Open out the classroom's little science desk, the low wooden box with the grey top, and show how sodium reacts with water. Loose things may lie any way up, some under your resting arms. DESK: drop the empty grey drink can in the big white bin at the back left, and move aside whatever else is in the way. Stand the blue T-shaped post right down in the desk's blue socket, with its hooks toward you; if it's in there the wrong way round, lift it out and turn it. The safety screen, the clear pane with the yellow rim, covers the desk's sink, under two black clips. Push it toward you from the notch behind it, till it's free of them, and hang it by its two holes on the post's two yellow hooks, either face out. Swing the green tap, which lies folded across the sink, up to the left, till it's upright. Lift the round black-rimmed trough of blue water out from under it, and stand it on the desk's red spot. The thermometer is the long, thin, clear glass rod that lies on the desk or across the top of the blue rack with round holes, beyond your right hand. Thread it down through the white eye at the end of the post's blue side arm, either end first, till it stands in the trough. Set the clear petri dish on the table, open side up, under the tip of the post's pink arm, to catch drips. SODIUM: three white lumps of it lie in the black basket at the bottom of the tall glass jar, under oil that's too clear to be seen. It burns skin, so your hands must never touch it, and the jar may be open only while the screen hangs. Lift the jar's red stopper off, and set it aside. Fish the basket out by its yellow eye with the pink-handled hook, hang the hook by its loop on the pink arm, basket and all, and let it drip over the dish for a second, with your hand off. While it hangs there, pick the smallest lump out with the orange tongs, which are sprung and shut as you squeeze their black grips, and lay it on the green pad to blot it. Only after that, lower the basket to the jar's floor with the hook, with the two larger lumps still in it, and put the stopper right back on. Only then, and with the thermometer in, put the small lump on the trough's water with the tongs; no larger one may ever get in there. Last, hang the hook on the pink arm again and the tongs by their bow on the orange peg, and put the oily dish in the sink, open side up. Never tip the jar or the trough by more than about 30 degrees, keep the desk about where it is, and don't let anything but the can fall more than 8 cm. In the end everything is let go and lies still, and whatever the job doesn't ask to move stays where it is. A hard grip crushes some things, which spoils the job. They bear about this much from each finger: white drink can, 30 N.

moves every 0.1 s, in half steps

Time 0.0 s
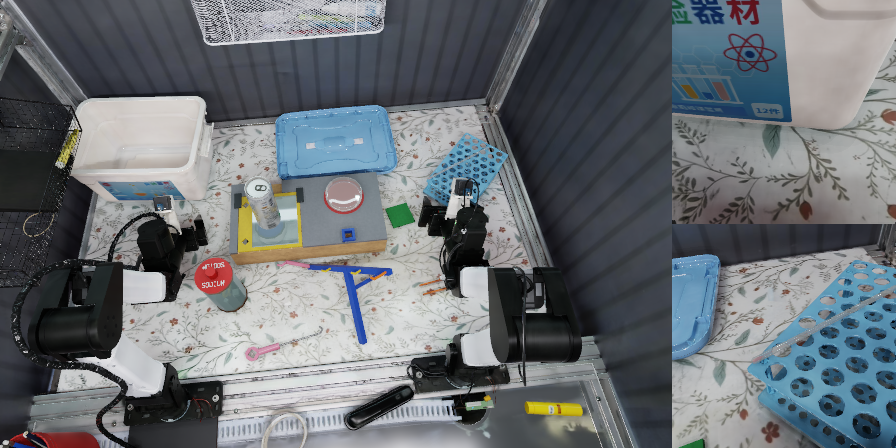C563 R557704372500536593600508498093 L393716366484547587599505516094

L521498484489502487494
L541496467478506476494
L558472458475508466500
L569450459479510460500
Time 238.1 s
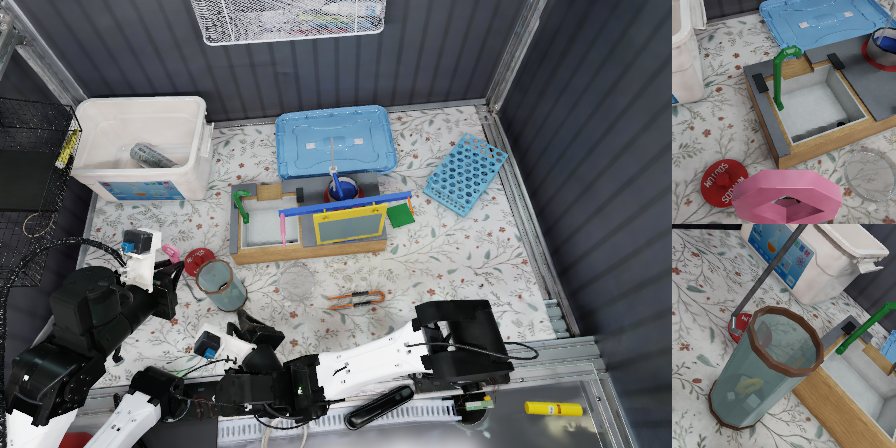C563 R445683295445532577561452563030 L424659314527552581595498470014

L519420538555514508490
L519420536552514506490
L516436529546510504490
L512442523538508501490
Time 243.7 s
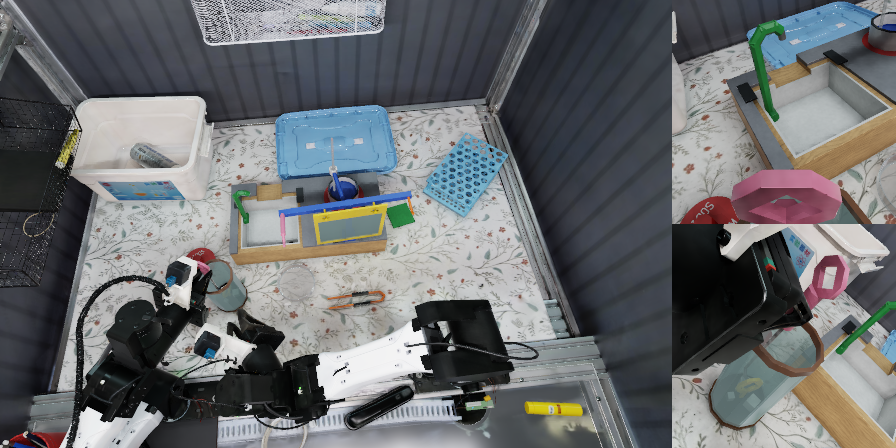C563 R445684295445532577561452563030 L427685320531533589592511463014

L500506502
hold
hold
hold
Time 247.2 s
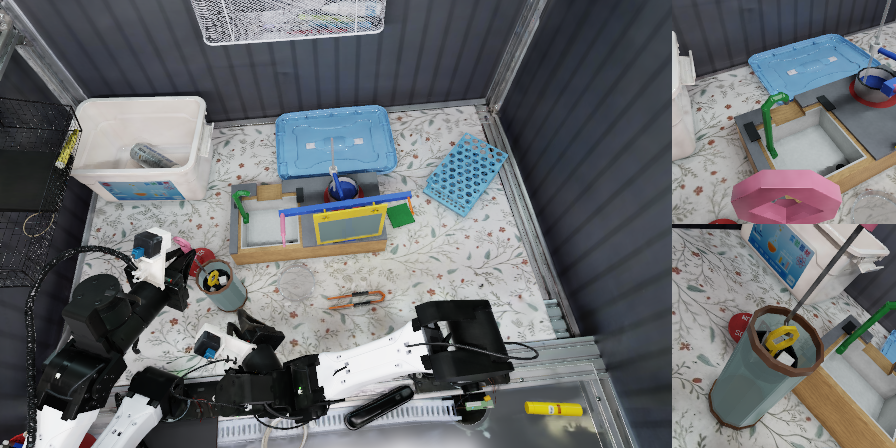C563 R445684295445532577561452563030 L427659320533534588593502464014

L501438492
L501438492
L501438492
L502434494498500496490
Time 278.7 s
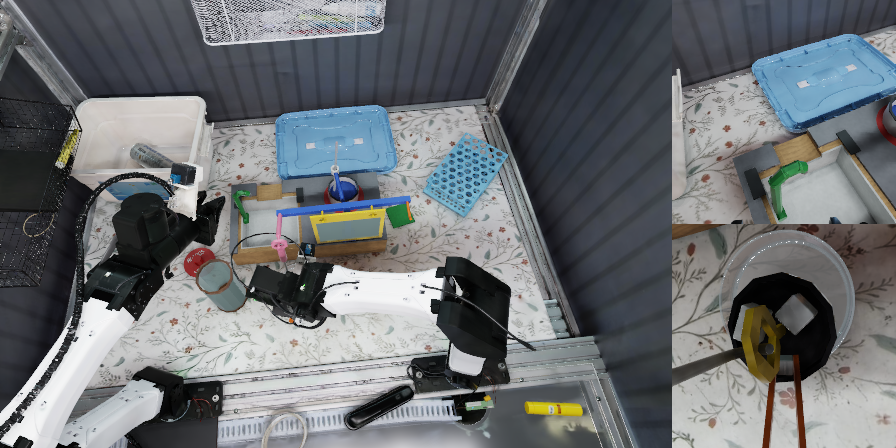C563 R471707309480594526597523494027 L434661349530542585594500467036

R498454470504502506500
R497460486504504506500
R500468500504504504500
R500470504504504504500
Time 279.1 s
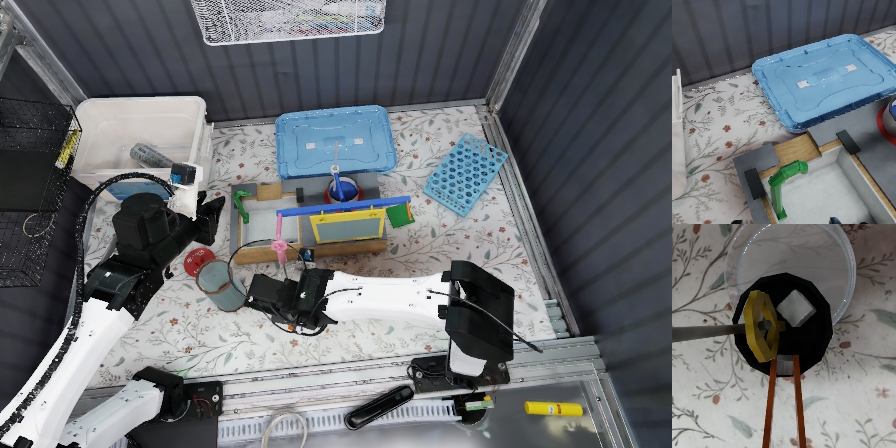C563 R471706305479594526597523494027 L434661349530542585594500467036

R498470504506504504500
R498470504506504504500
R498472504506504504500
R498480502
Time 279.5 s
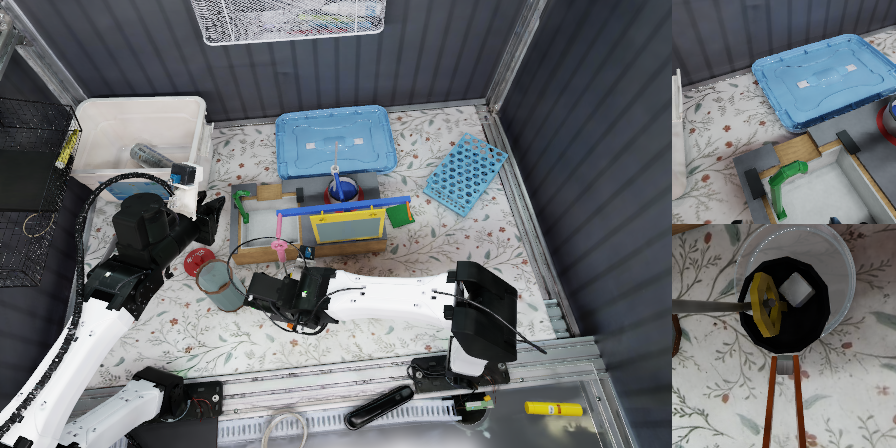C563 R470702306478593528596525493027 L434661349530542585594500467036

R500492500
hold
hold
hold
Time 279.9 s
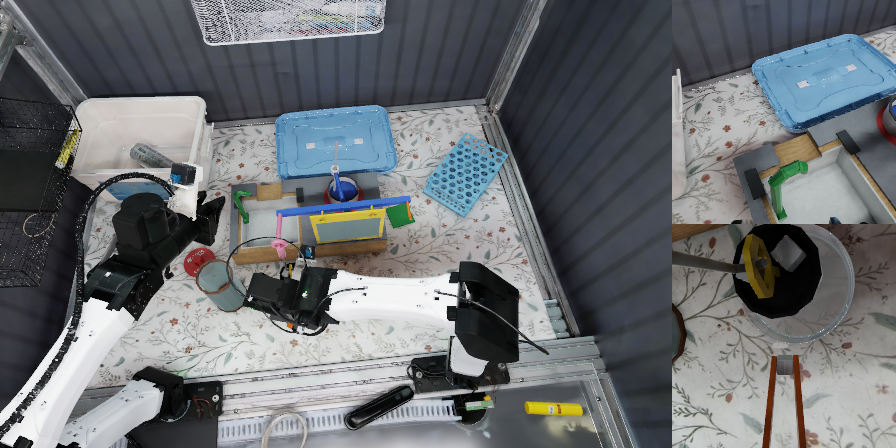C563 R470702306478593529596525493027 L434661349530542585594500467036

hold
hold
hold
hold
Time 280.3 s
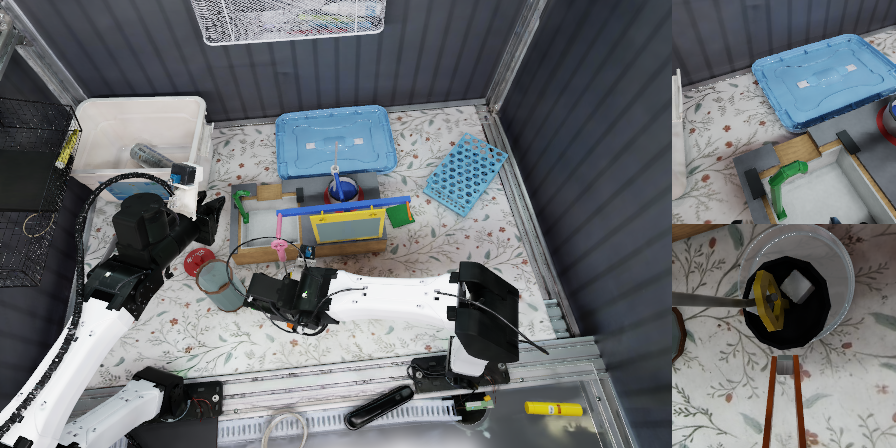C563 R470702306478593529596525493027 L434661349530542585594500467036

hold
hold
hold
hold
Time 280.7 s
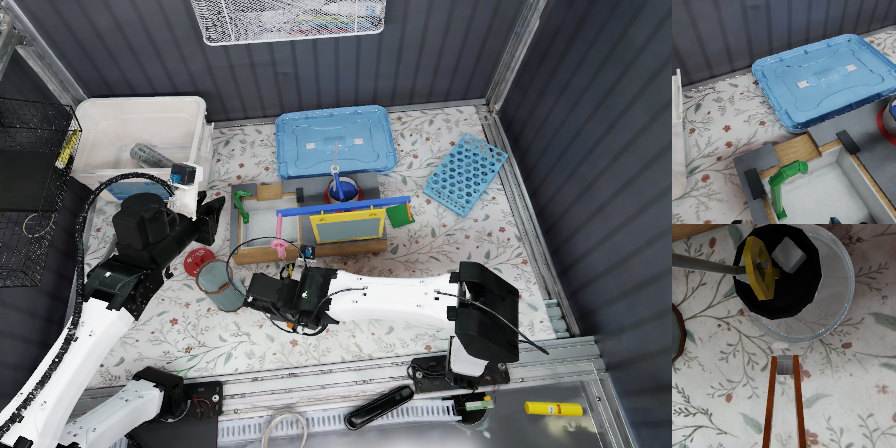C563 R470702306478593529596525493027 L434661349530542585594500467036

hold
hold
hold
hold
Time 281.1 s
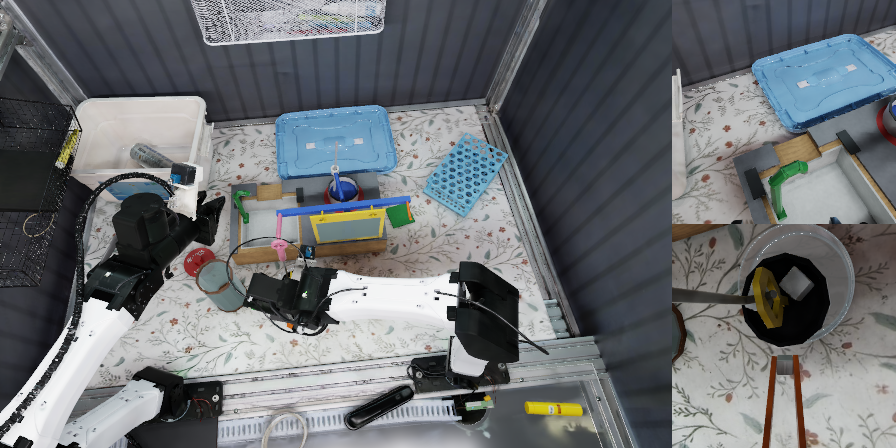C563 R470702306478593529596525493027 L434661349530542585594500467036

hold
hold
hold
hold
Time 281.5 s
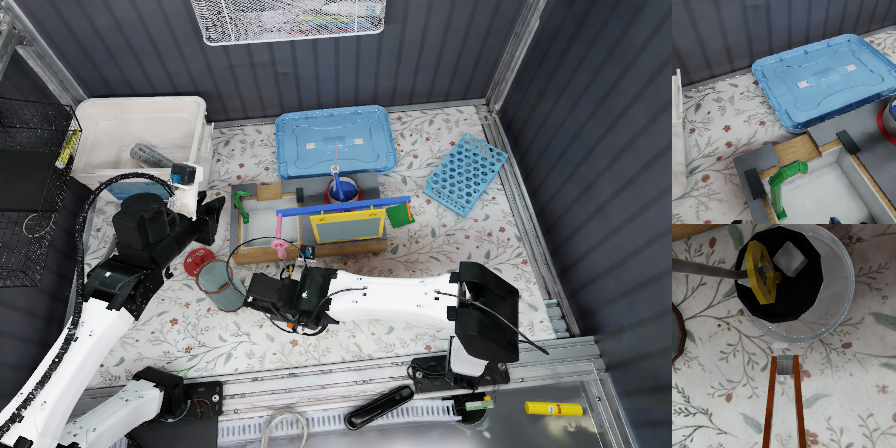C563 R470702306478593529596525493027 L434661349530542585594500467036

hold
hold
hold
hold
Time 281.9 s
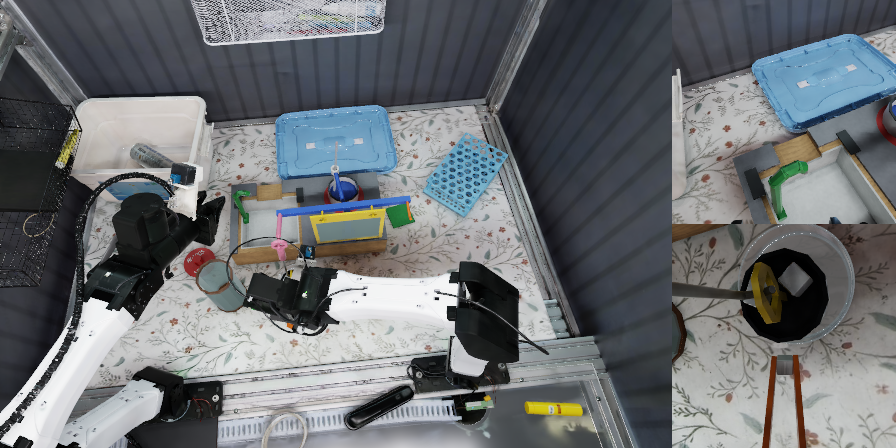C563 R470702306478593529596525493027 L434661349530542585594500467036

hold
hold
hold
hold
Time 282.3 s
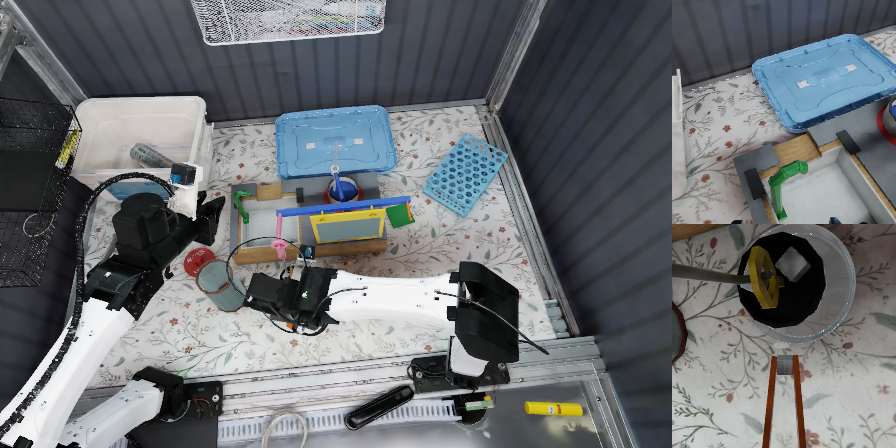C563 R470702306477593529596526493027 L434661349530542585594500467036

hold
hold
hold
hold
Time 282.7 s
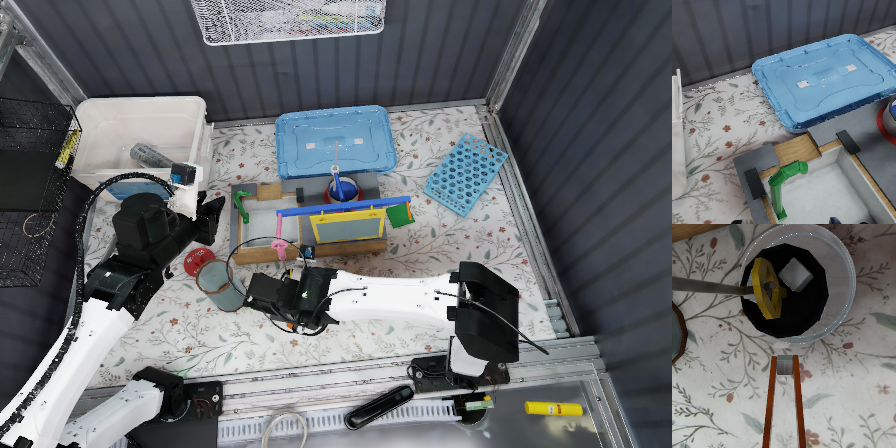C563 R470702306477593529596526493027 L434661349530542585594500467036

hold
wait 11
R517500507504490506500
R535500517507482511500
R560496523511478513500
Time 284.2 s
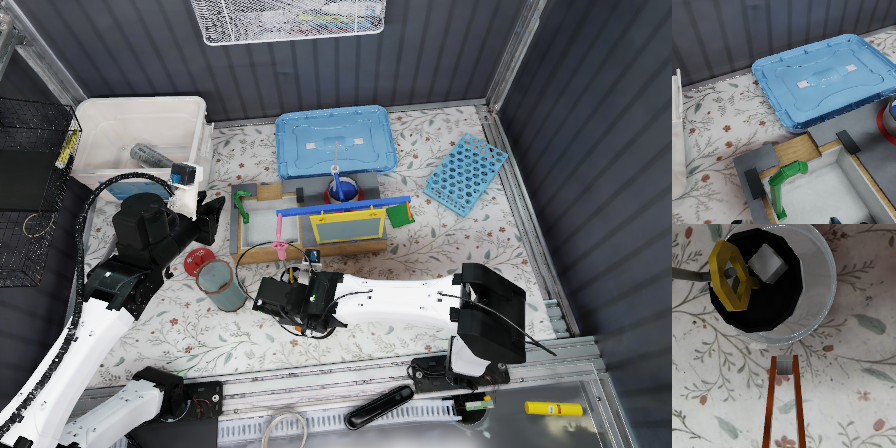C563 R476706306478593529597524497027 L434661349530542585594500467036

R562478529513476519500
R550472526512478521500
R550480522511476517500
R555488518509474515500
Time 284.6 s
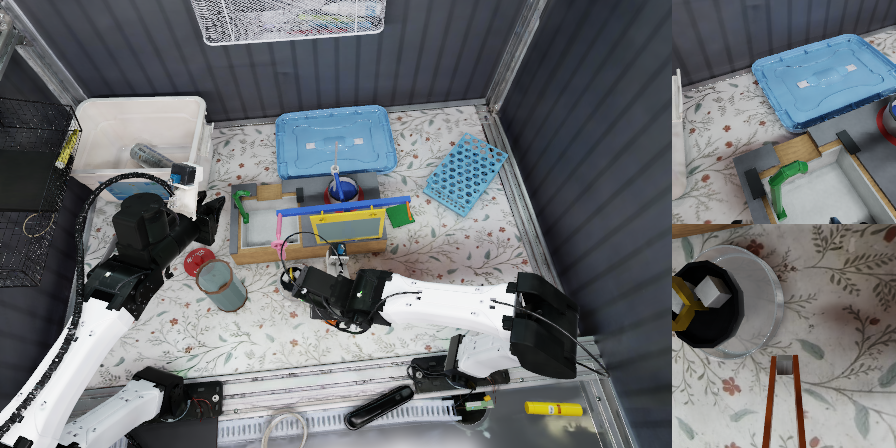C563 R488706310471591531596529506027 L434661349530542585594500467036

R565494517509474513500
R539488511507478513500
R535488511507478515500
R541492513507478515500
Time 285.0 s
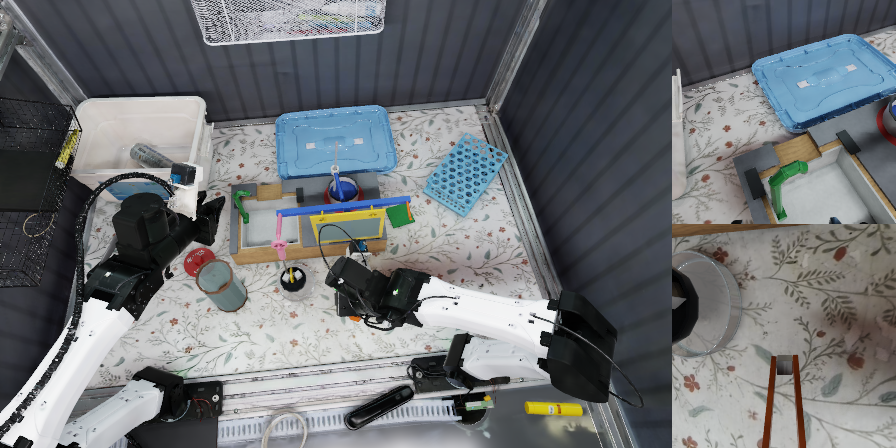C563 R499707312466589531594531514027 L434661349530542585594500467036

R563498513507476515500
R569494518507476513500
R563494517507474513500
R540496507503476508500
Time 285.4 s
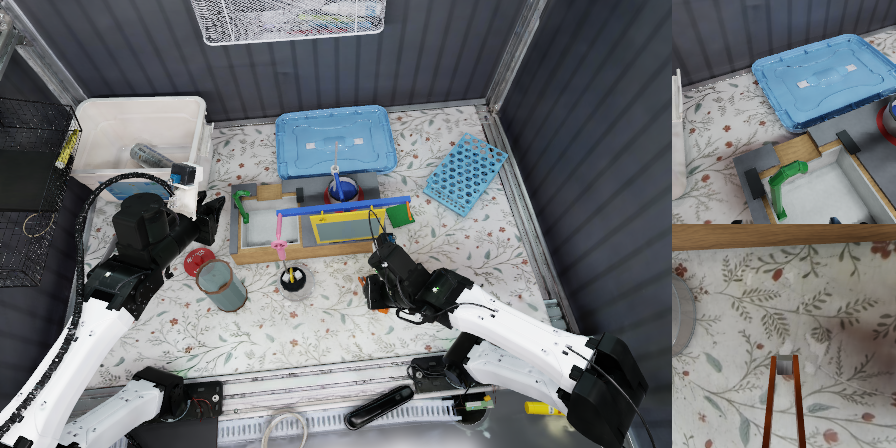C563 R512708317461586533592535518027 L434661349530542585594500467036

R536500505500476504500
R534498507500476504500
R543500517498478502500
R547500520496478500500
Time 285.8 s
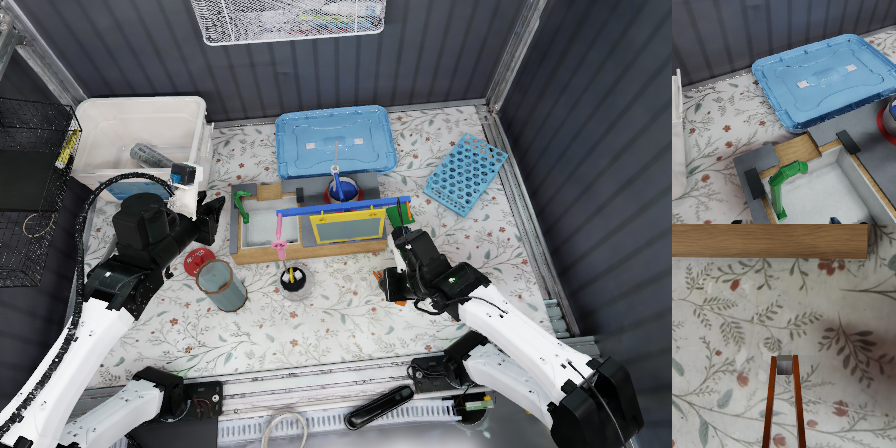C563 R521709321461587530592534520027 L434661349530542585594500467036

R541500519494474496500
R538496523493472493500
R537486539493470491500
R540482553495468488500
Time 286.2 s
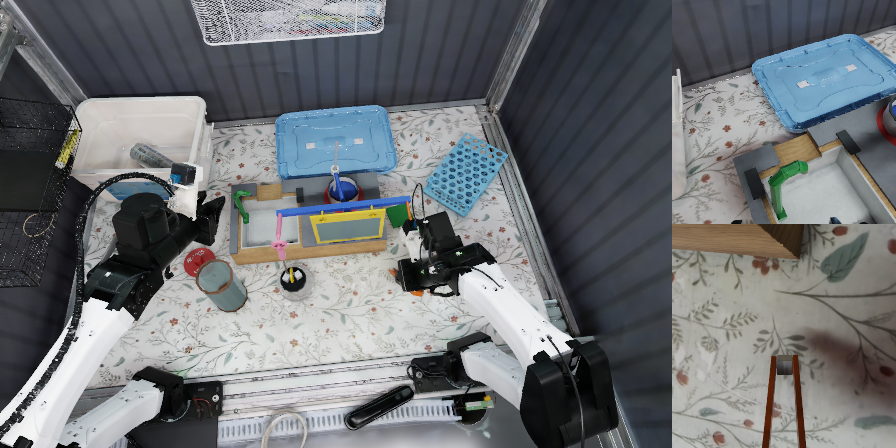C563 R531713326467592520593528523027 L434661349530542585594500467036

R535480565499468486500
R533482569501468486500
R531484569503472486500
R526482576507476485500
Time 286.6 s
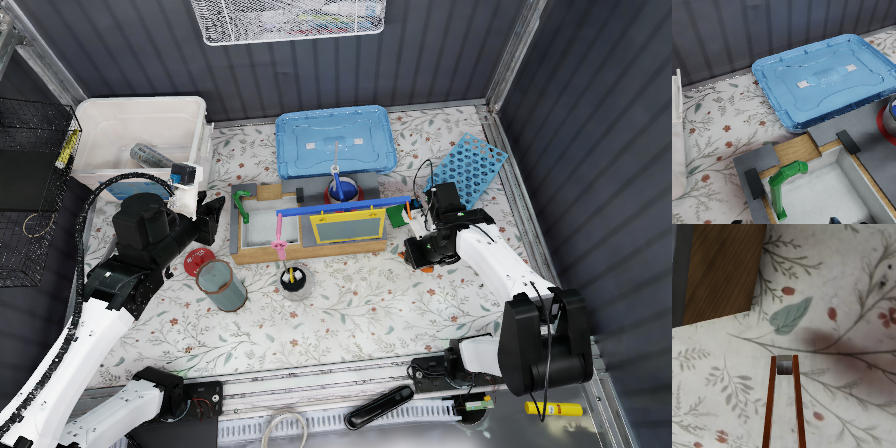C563 R536712338473595515592521534027 L434661349530542585594500467036

R519482582511478483500
R515480587515478483500
R512482569513484487500
R511482567515486489500
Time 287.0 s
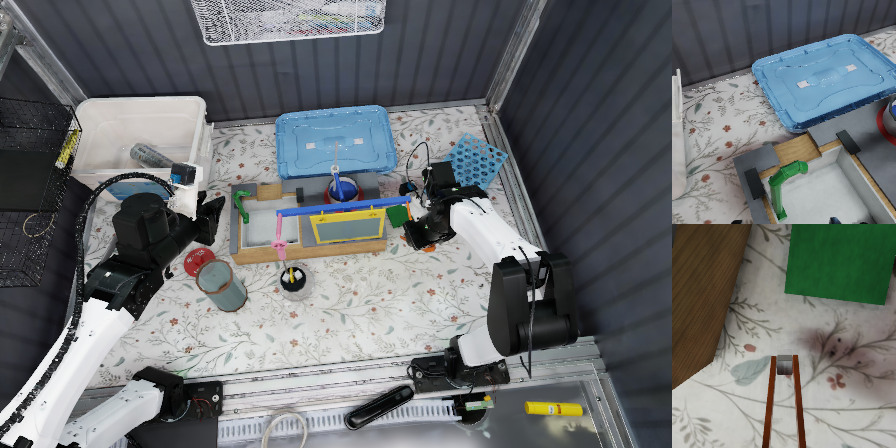C563 R538712349480597516589511543027 L434661349530542585594500467036

R507480565515486491500
R504480569515488491500
R503480564515488493500
R502480552512490495500
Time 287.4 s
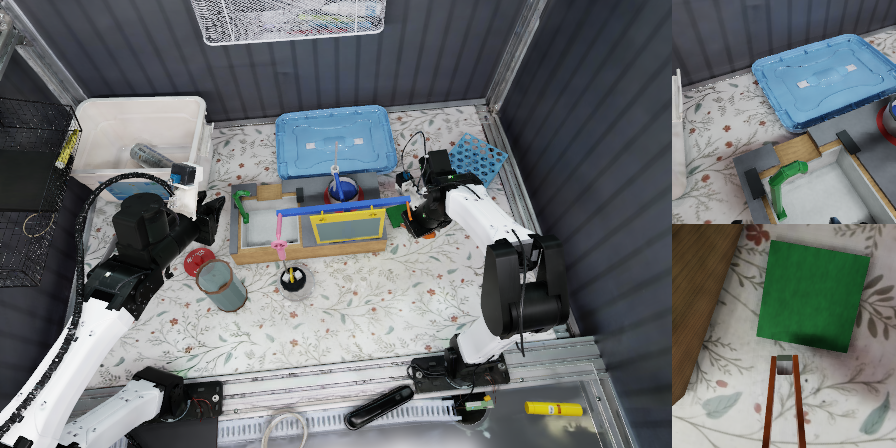C563 R539712357484597519587505548027 L434661349530542585594500467036

R500480544510492497500
R499482538510494499500
R497482536508496501500
R497482534508496503500
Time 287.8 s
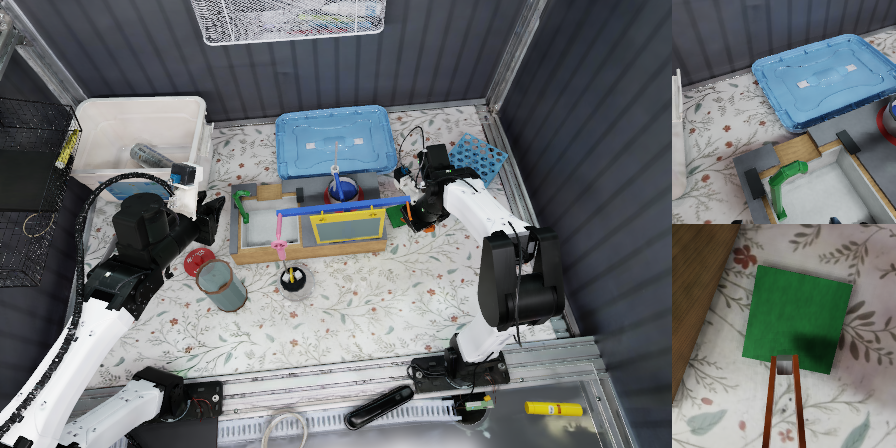C563 R539712361486597521586502551027 L434661349530542585594500467036

R497482534508496503500
R497482534508496503500
R496482528508498503500
R498482524506498502500
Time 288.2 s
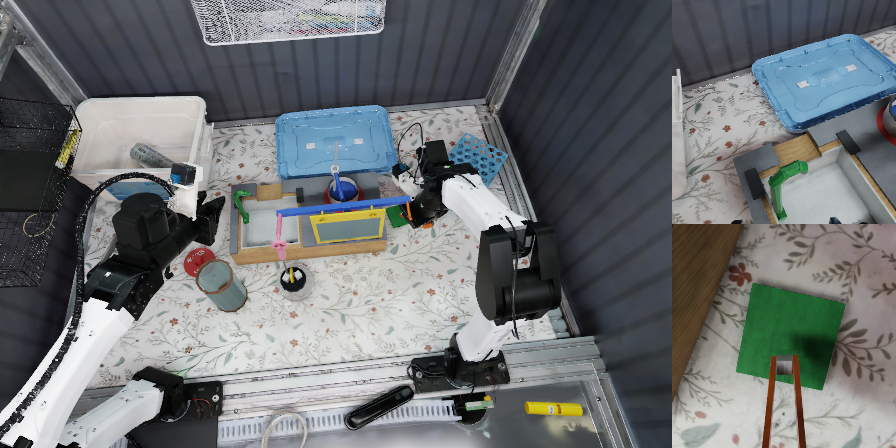C563 R538712364486597522586501552027 L434661349530542585594500467036

R499482518506498502500
R499482516506500502500
R499482514506500502500
R499482514
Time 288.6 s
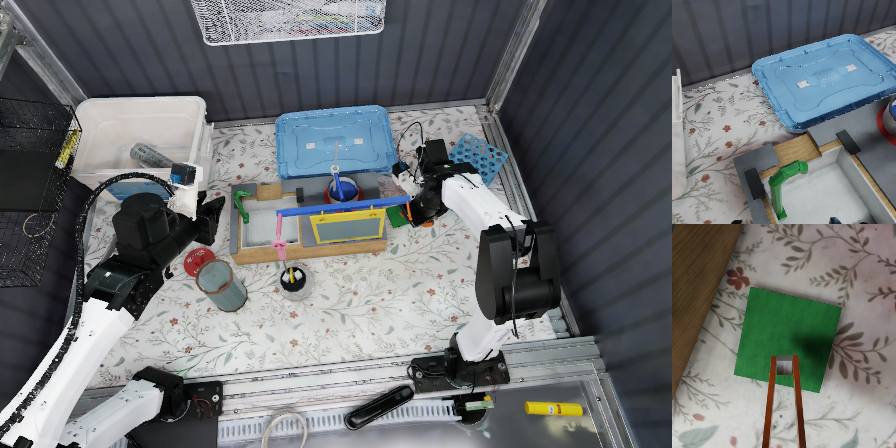C563 R538711364486596522586501552027 L434661349530542585594500467036

R499484514
R497488508
R498494502
hold
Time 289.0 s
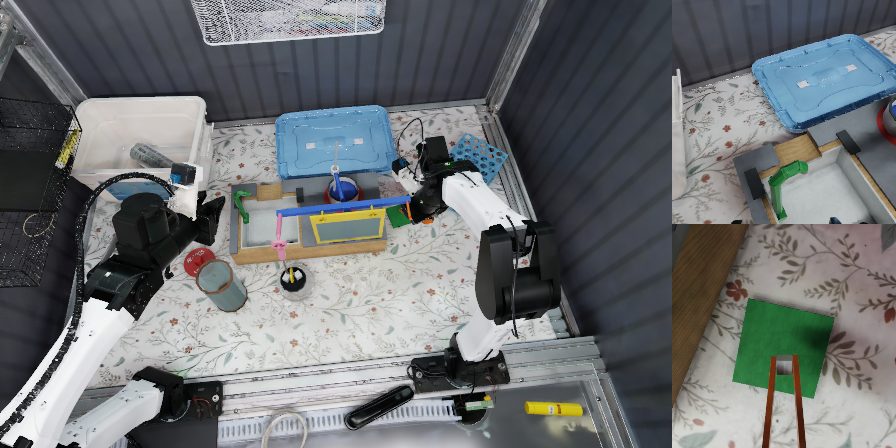C563 R538710366485596524585500552027 L434661349530542585594500467036

hold
hold
hold
hold
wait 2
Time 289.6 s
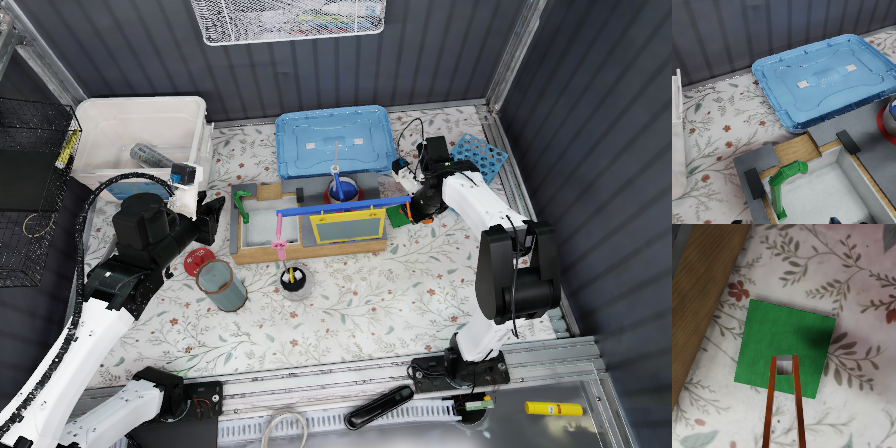C563 R538710366485596524585501552027 L434661349530542585594500467036

R498508504
R497516508504500500500
R497518510
R498526504
R498534496
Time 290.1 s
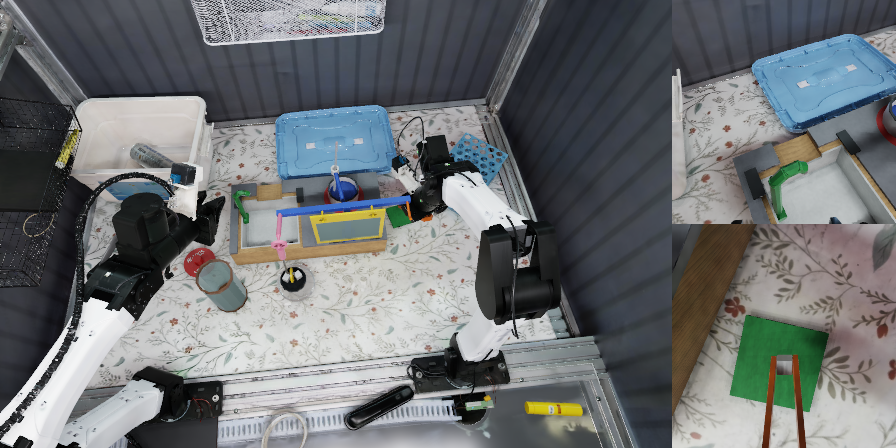C563 R537710368484595528585499552027 L434661349530542585594500467036

R499538490
R501540488492500499500
R501540486492500499500
R501538486492500499500
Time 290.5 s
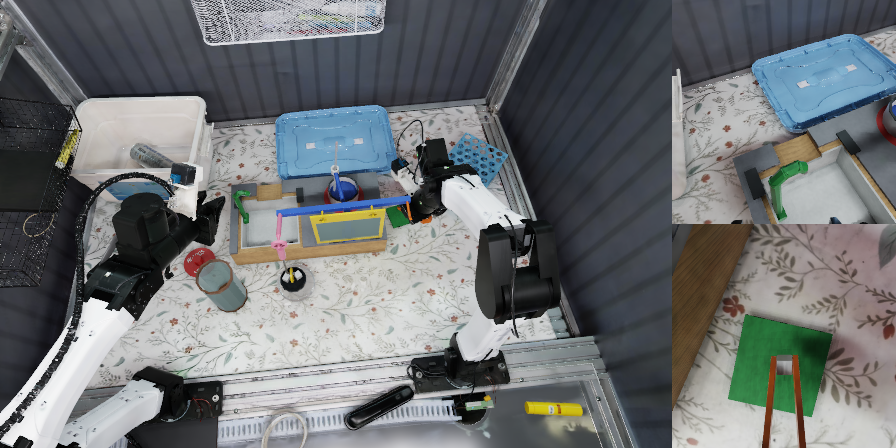C563 R537712367484595528585499552027 L434661349530542585594500467036

R501536486492500497500
R501530488492500497500
R501528490492500497500
R501528490492500497500
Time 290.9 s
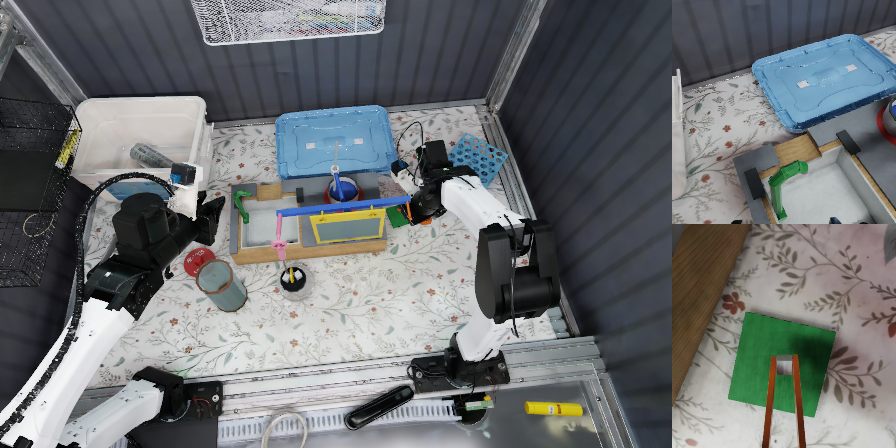C563 R537713367484595527585500552027 L434661349530542585594500467036

R501526490492500497500
R501522490494500498500
R503514492
R502506496
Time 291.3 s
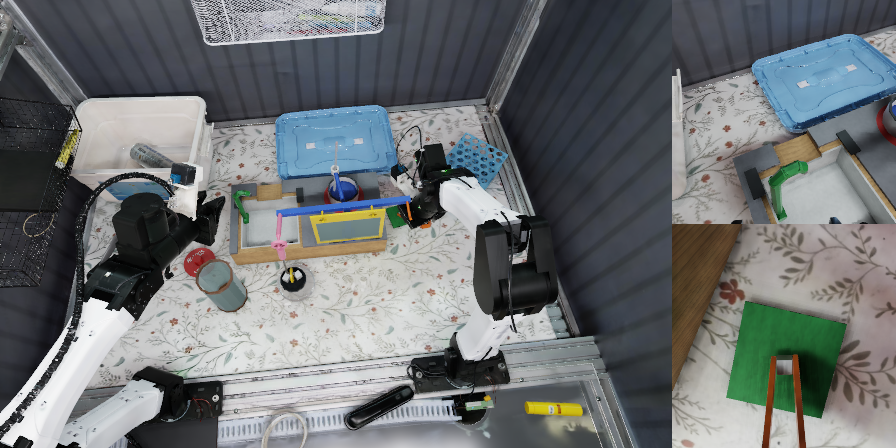C563 R538716366484596524585501552027 L434661349530542585594500467036

hold
hold
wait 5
R502500500500500500504
hold
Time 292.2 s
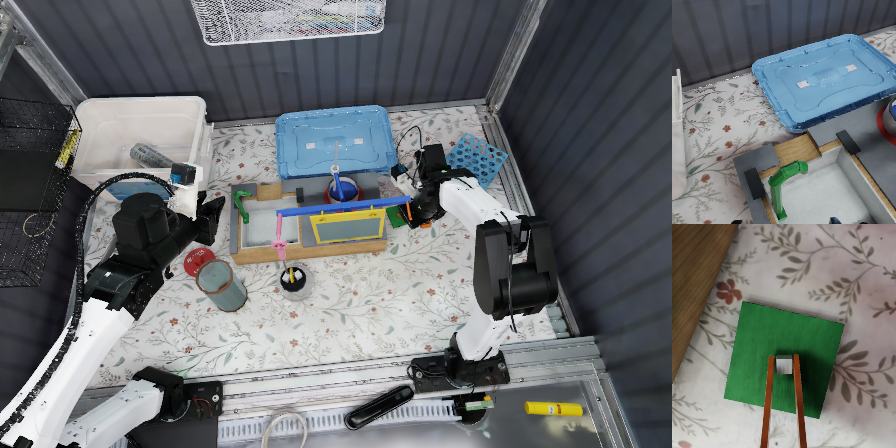C563 R538716366485596525585500552029 L434661349530542585594500467036

hold
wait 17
R500490494496500500500 L512506481502504500500
R501478488494500500500 L523514460504506498500
R501468492 L537522439504508498500
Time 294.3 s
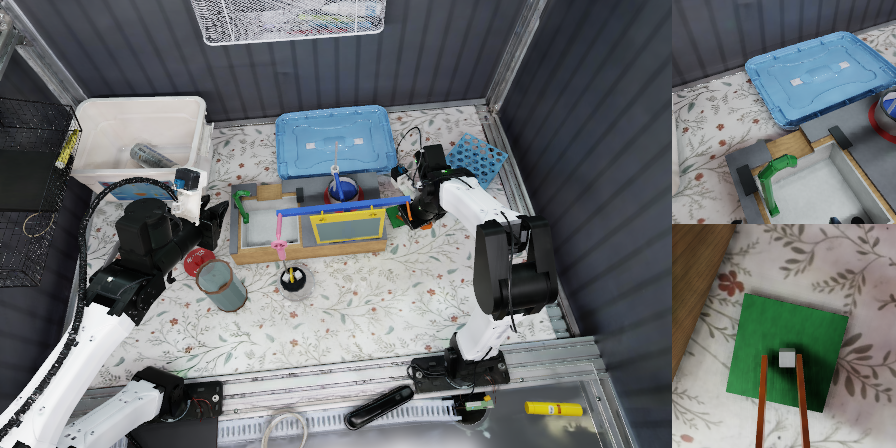C563 R538716365485596522585501552030 L437662346533542585593500464036

R498456504502500500500 L542522429506508498500
R497454510506500502500 L537518439506506498500
R498462506 L533520440506506498500
R500468504 L533524440504504498500
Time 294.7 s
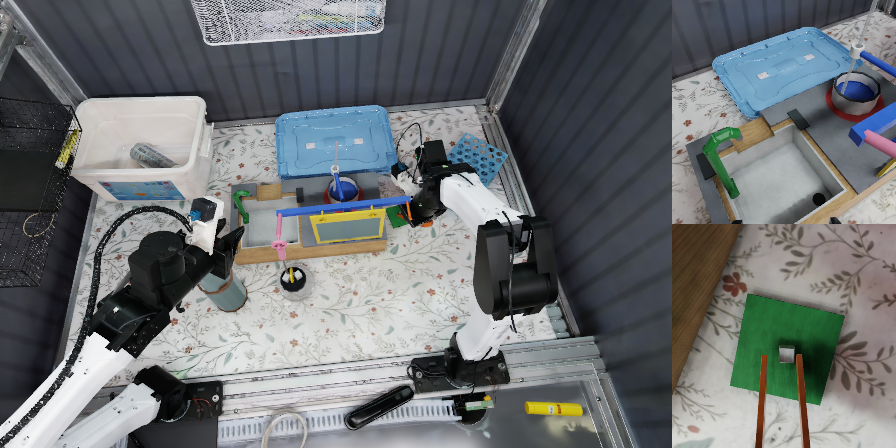C563 R538714365485597521585501552030 L445665334540540583590501456036

R498470506 L533522442504504498500
R498468506506500502500 L532522446504506498500
R497468508506500502500 L526522454504504498500
R497468508508500503500 L523522460504502498500
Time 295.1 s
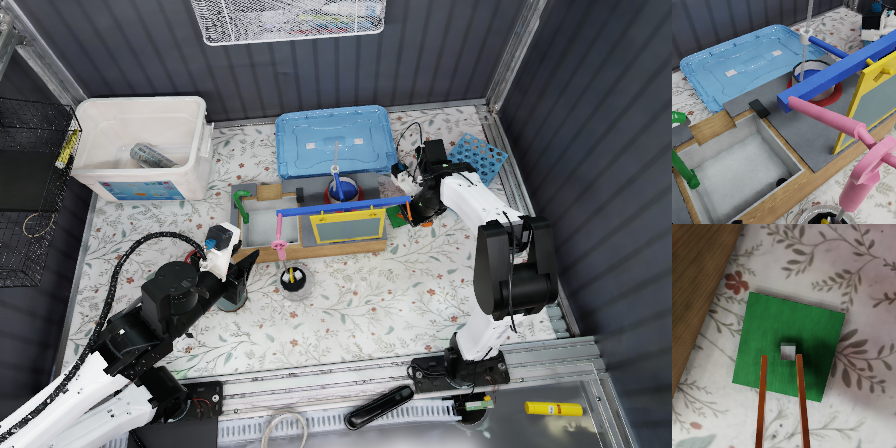C563 R538713365485596522585502552030 L453668324547538580586502448036

R497474508508500501500 L517516469502500498500
R498484502 L512512477502500498500
R500494502 L507510483502500498500
L507512485500500500500
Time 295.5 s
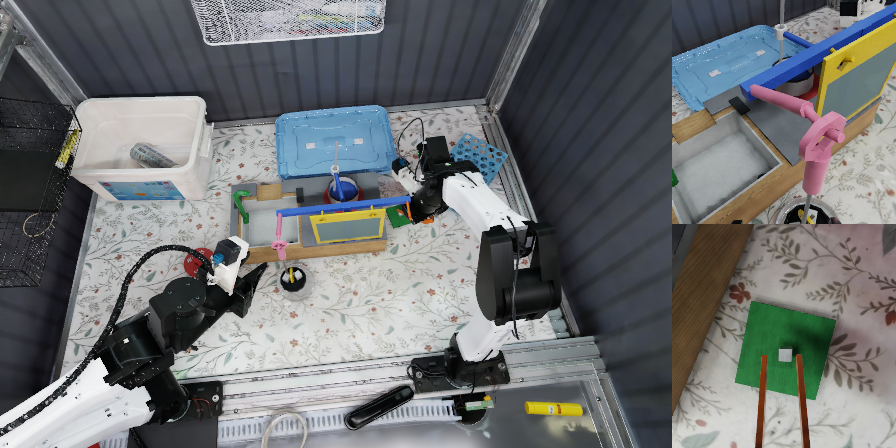C563 R538710366484596525585501552030 L456669319550537578584503446036

L507512487500502500500
L505512488
L505514488500502500500
L505514486
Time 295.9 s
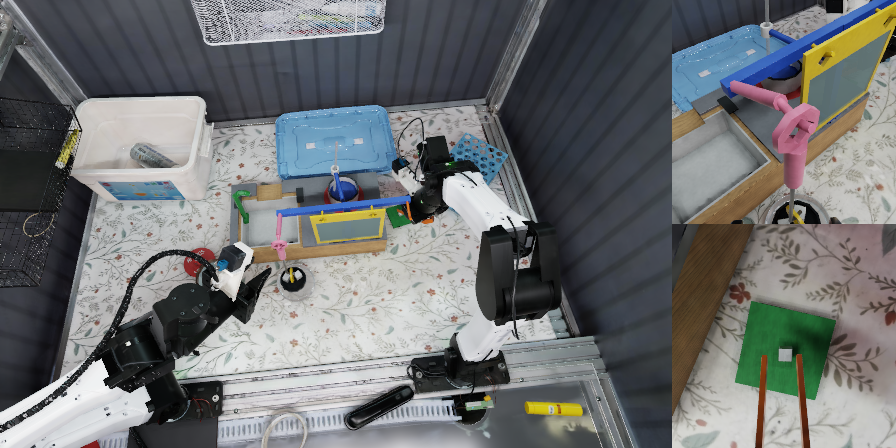C563 R538710366484596525585501552030 L458670317552537577582503443036

L505512488500502500500
L503510492
L498510498
L496510500
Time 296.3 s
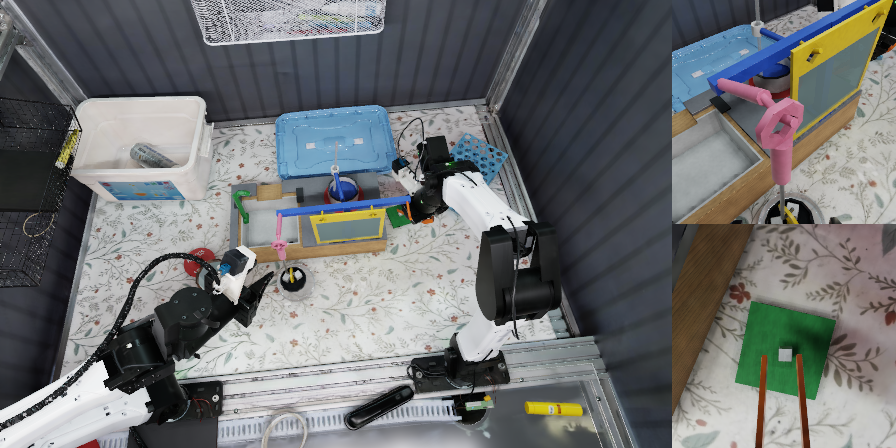C563 R538710366484596525585501552030 L459670315554537576581503441036

L496510500
L496508500
L496508500
L496506500
L498504500
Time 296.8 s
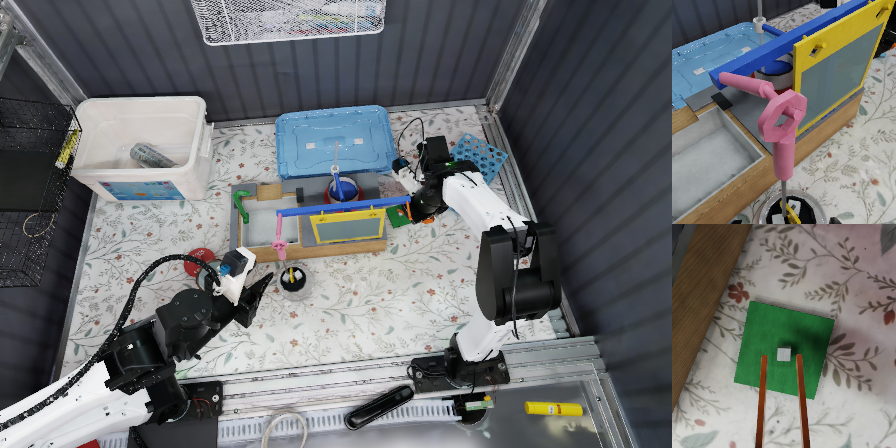C563 R538710366485596525585500552030 L459671315553537576582503442036

hold
hold
hold
hold
L513498513504504498500
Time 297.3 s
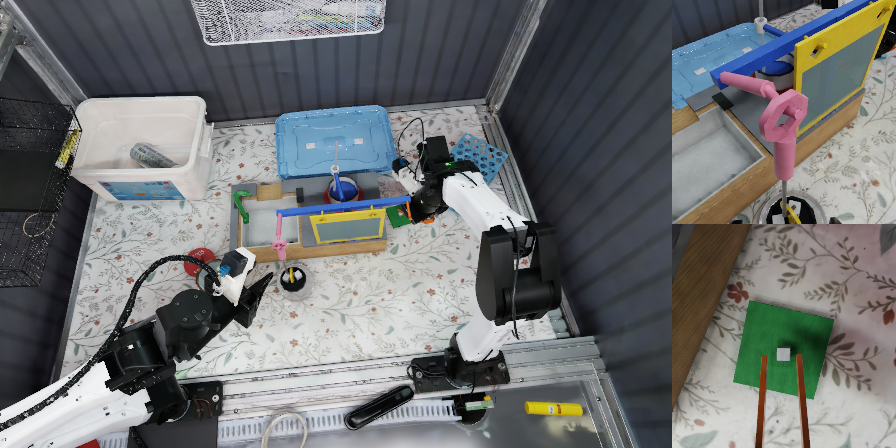C563 R538710366485596525585500552030 L459672315553537577582503442036

L528496528508506495500
L535504537506506495500
L535512541506506498500
L528506528504506498500
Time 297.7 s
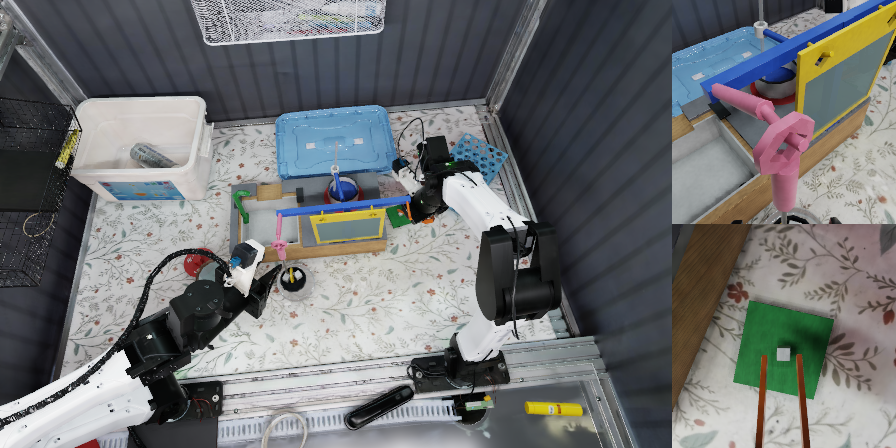C563 R538710366485596525585500552030 L462674320553535577582502443036

L522500522504506498500
L520494520506506498500
L518500522504506500500
L515502515502506502500
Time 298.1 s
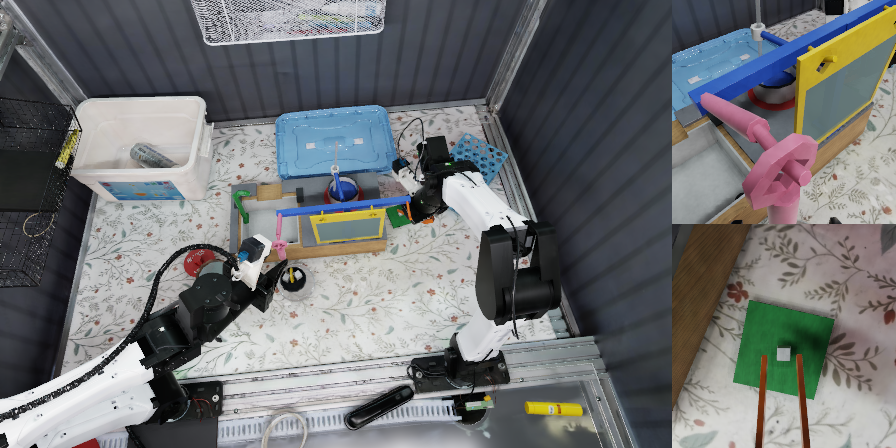C563 R538710366485596524585500552030 L465676324553535577582502443036

L513502511
L511502511502504502500
L511506513
L509510515500502506500
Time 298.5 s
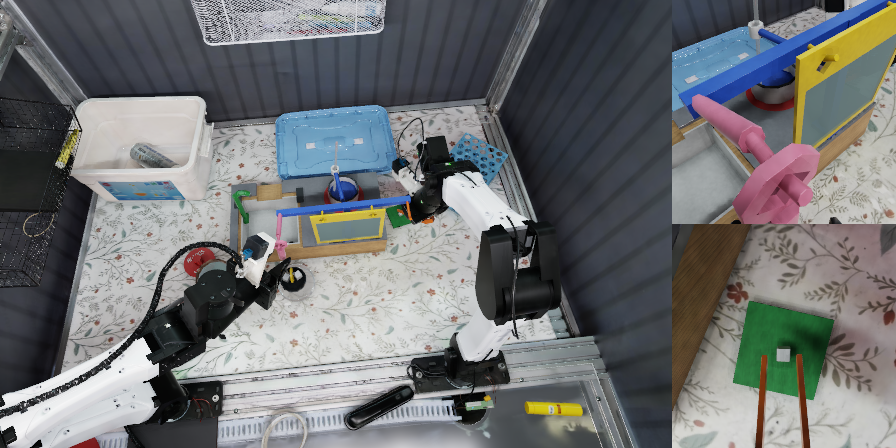C563 R538710366485596525585500552030 L466677325553535577582503443036

L507508513
L505502508
L505496506
L506492504
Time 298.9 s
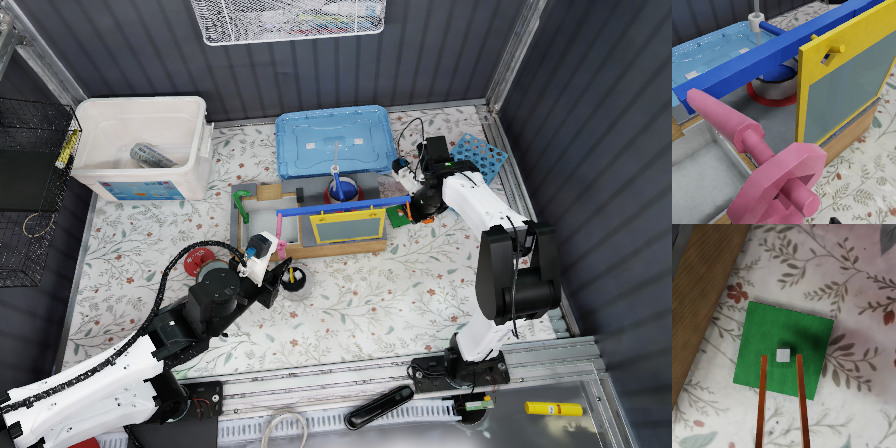C563 R538710366485596525585500552030 L466678326552537577582503443036

L506494504
L506494504
L506494504
L504494502
